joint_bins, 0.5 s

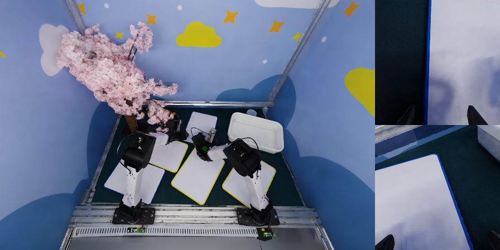R joints 40 128 68 19 53 47, 464 -99 34, 86 -33 -39, -44 -87 -21, 96. L joints -21 124 74 4 16 -21, 484 69 26, 53 -50 -69, -25 -86 44, 55. Camera -126 55 888, 63 -1 -78, 0 -100 1

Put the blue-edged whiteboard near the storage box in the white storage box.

128 128 128 129 129 128 255 128 128 127 130 128 128 150
